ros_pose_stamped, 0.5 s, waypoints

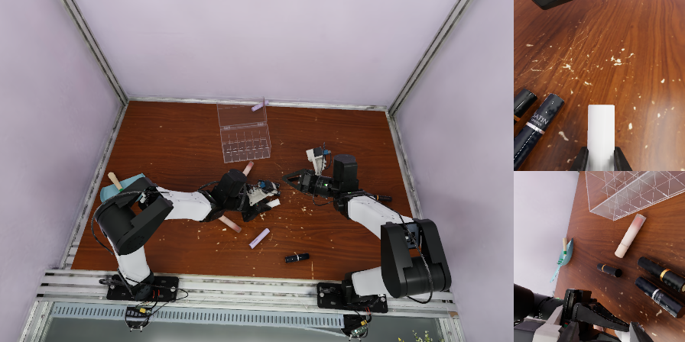R 320 -114 128, 36 86 -36, 23 -46 -86, 37. L 264 -52 43, 19 -79 -58, -96 -28 8, 19. Camera -107 -17 898, 51 0 -86, 4 -100 2
right_pose: {position: {x: 0.3196, y: -0.1139, z: 0.1276}, orientation: {x: -0.825, y: -0.002, z: -0.220, w: 0.521}}
right_gripper: {position: 0.0372}
left_pose: {position: {x: 0.2641, y: -0.0517, z: 0.0427}, orientation: {x: 0.723, y: -0.516, z: 0.346, w: 0.302}}
left_gripper: {position: 0.0187}

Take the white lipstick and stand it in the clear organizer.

right_pose: {position: {x: 0.3182, y: -0.1126, z: 0.1276}, orientation: {x: -0.824, y: 0.002, z: -0.232, w: 0.517}}
left_pose: {position: {x: 0.2913, y: -0.0488, z: 0.0843}, orientation: {x: 0.690, y: -0.497, z: 0.421, w: 0.317}}
left_gripper: {position: 0.0139}
